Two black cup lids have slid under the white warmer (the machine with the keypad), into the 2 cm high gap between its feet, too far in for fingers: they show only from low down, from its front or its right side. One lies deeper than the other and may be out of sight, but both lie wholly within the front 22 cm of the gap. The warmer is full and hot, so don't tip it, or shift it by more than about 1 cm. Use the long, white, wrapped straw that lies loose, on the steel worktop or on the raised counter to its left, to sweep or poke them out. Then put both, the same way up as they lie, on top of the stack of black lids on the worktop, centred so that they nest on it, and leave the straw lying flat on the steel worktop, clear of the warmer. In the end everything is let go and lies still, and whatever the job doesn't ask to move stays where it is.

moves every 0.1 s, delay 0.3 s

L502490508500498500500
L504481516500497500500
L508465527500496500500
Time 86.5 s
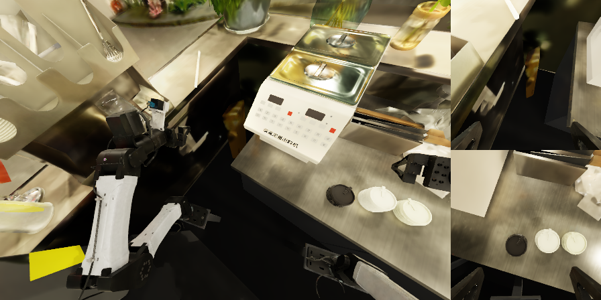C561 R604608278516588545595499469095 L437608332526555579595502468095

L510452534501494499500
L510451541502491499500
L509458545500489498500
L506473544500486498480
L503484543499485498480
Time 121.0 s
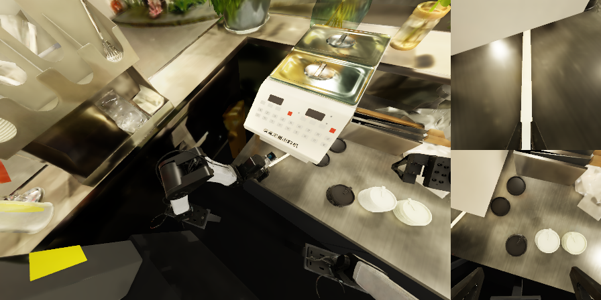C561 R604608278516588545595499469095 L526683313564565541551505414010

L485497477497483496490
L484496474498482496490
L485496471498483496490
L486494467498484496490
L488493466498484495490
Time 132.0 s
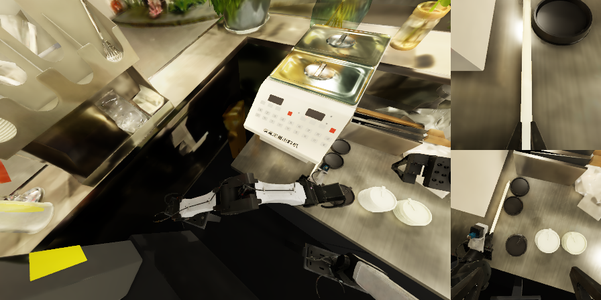C561 R604608278516588545595499469095 L571683295540572556578505438010

L527441464505522483491
L527440462505523482491
L526439461505524482490
L525441463504524482490
L524442465504524482491
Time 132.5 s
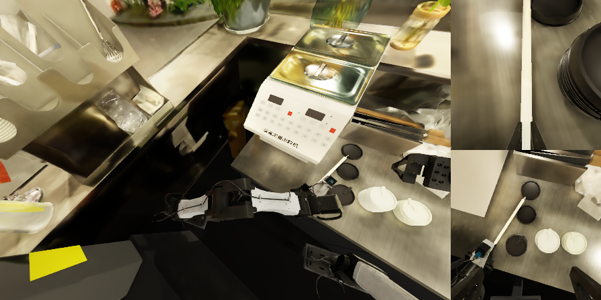C561 R604608278516588545595499469095 L572682282553572545560506420010

L523443468503524483491
L521444470502525483491
L520445473502525484491
L518447475501526484491
L516449480501526485491
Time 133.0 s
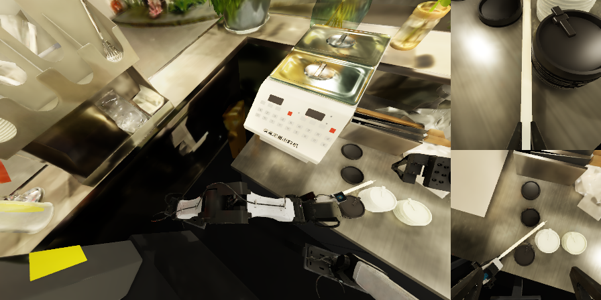C561 R604608278516588545595499469095 L575679268567570524531504405010

L514451483500526486490
L512453489500525487490
L510455493500525487491
L509458493500525488490
L507460493500526489490
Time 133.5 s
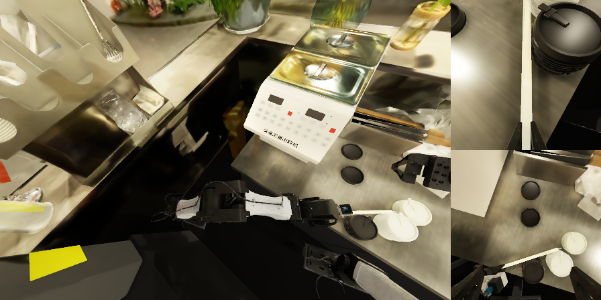C561 R604608278516588545595499469095 L576679258571570498497500400010

L506467494501525493490
L507474496501524495490
L509488499504518499490
L507505502506513503491
L504514503507508506491
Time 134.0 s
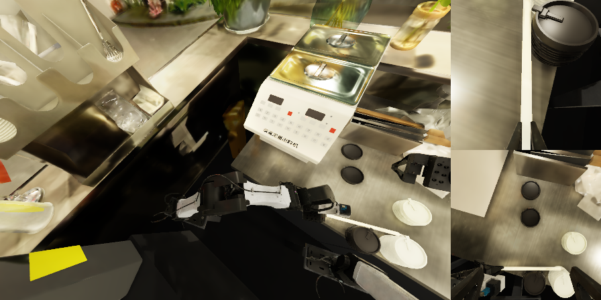C561 R604608278516588545595499469095 L574677257567569473467496406010

L503507503505505503490
L508499505504502500490
L513493506504499497490
L515496506504498497490
L513498507504497497490
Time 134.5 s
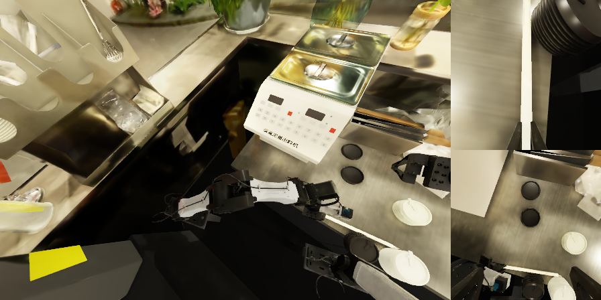C561 R604608278516588545595499469095 L575682256557575466453495412010

L511499507504497497490
L509501507504497497490
L509504506503496497491
L509507506503496497490
L509507507503496497490
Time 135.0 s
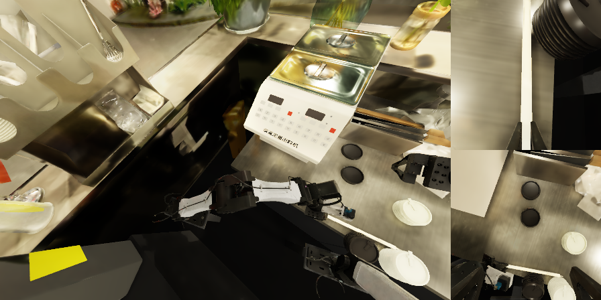C561 R604608278516588545595499469095 L577683256557574465451496413010

L507507507503496498490
L506507507503496499490
L505507507503496499491
L505507507503496500490
L505507507503496500491
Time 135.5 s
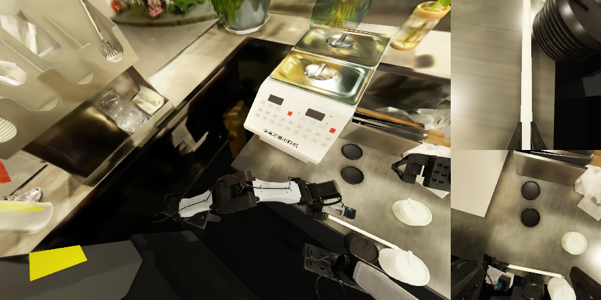C561 R604608278516588545595499469095 L578683256558573464451497413010

L504507507503496500491
L503507506503496500491
L501507506503497501491
L500507505503497501490
L499507505502497502491
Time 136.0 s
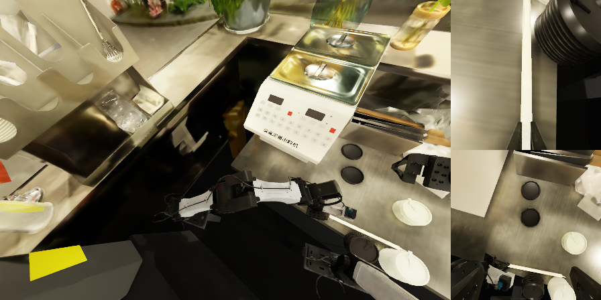C561 R604608278516588545595499469095 L579683256559572465451498413010

L499507504502498502490
L498507504501498502490
L498507503
L497507503
L497507503
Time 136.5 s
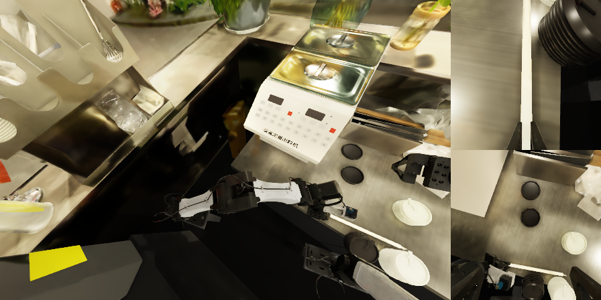C561 R604608278516588545595499469095 L580683257561572467452499412010

L497507503
L497507503
L497506503
L497504503501499502519
L497501503501499502519
L496493503501499502521
L494487504501499503507
L490478505500497503510
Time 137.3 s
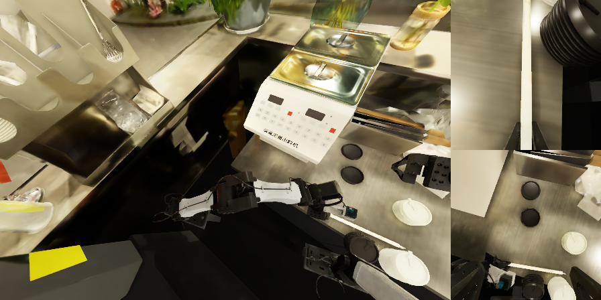C561 R604608278516588545595499469095 L580683257561572467453500412020

L487469506500496503507
L478466505500494502506
L471462503499492501500
L473461500498493499500
L481460496498495496500
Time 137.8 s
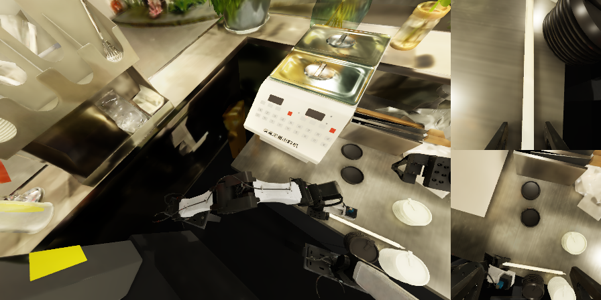C561 R604608278516588545595499469095 L579683258560574470455500411040

L489459495497497493500
L491458494497497492500
R503505490498500501500 L492457493497497491500
R507509480496499502500 L493456492497497491500
R511515468494500502500 L494455491497497491500
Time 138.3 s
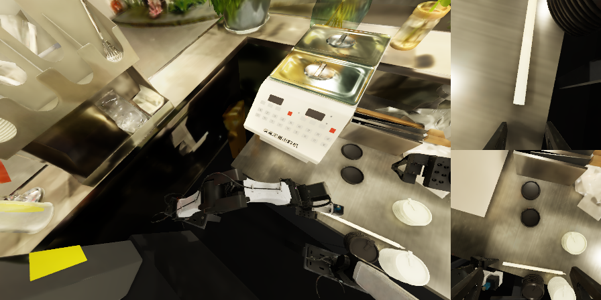C561 R604608278516588545595499469095 L567683261557579478464500407042

R511518461493500503500 L497454492497497490500
R507517462493499503500 L500454492497498490500
R507516463493499503500 L494452493497496489500
R508517463493499503500 L487450493497494488500
R509518462492500504500 L482448493497493488500
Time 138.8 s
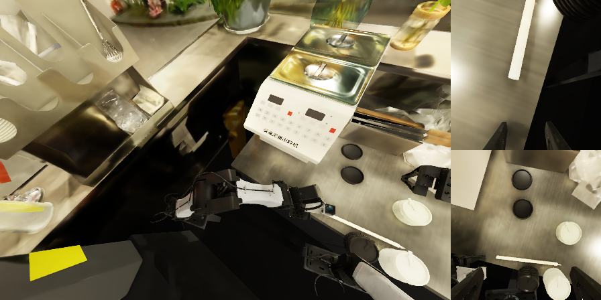C561 R610612269517590539593498465095 L560683261557580482470500405042

R508519462492501504500 L480445494497492487500
R507518463492501504500 L479442496497491485500
R507519462492501505500 L476442498498491485500
R502513473494499504500 L489444497498494484500
R501516474494500504500 L490445499497494484500
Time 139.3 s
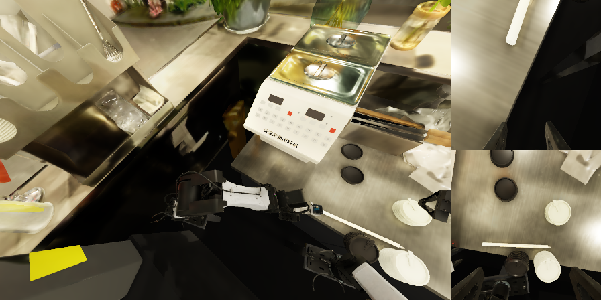C561 R617618254516594529591497458095 L547682261557582488480500402042

R501520472494501504500 L486448501497495485500
R503526465493503505500 L474450503497494487500
R503518474495502503500 L486451501497496486500
R502519477495501502500 L487452504497496487500
R502524476495502502500 L482456506498496488500
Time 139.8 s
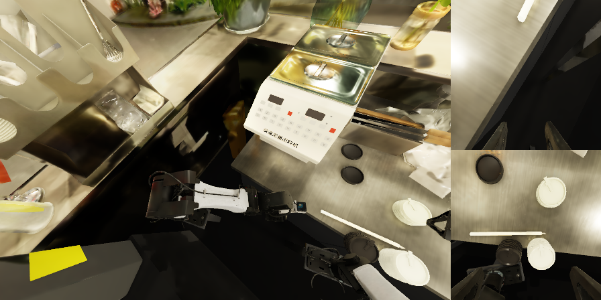C561 R620625242513597521588498452095 L534676262560580496490502401042

R500525476495502503500 L480460506498496489500
R500526478495502503500 L476458510498495489500
R500526481496501501500 L475459512497494490500
R498530480496501502500 L469460515497494491500
R498520485496500501500 L479465509498496491500
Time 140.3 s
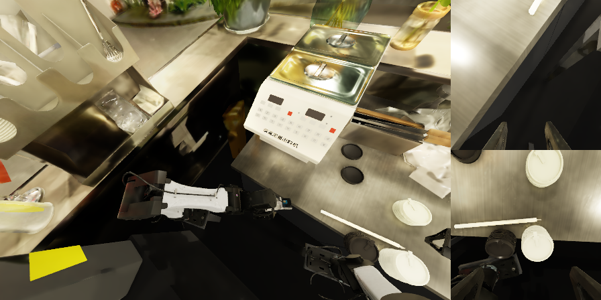C561 R622634232510599514584499447095 L523670265563578500497503400042

R498519488497500501500 L480467507498497492500
R498518489498501500500 L480471505498497492500
R495522488498502502500 L477471507498497492500
R496519489498501502500 L480470506498497492500
R498515492 L485472504498498492500
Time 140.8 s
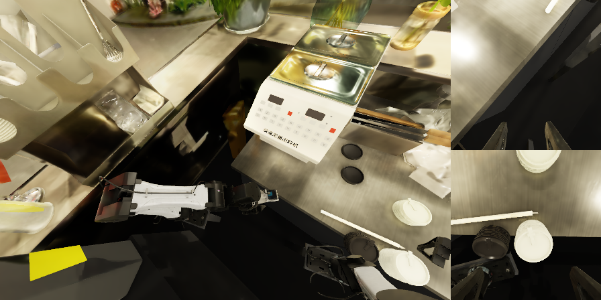C561 R622644227508599510583499444095 L512664271564577506505503400042

R497513493498500501500 L488475502498499492500
R496511494 L490478501498500493500
R495510494499501502500 L493477500498500492500
R495509494 L495476499498500492500
R495509494 L495476499498501491500
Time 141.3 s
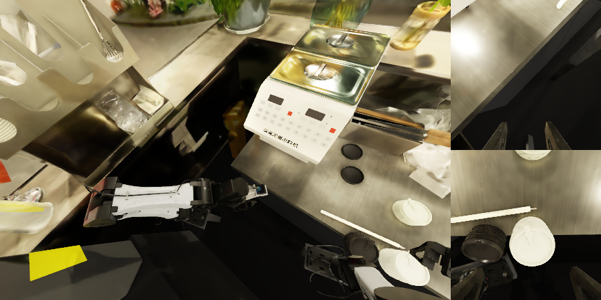C561 R622650224507599508581499442094 L504661274564577510511503401042

R494509495499500502500 L495477499498500491500
R494508496 L496477499498501491500
R494506497 L499478496499502491500
R495504497 L502478496499502491500
R494503497 L503479495499502491500
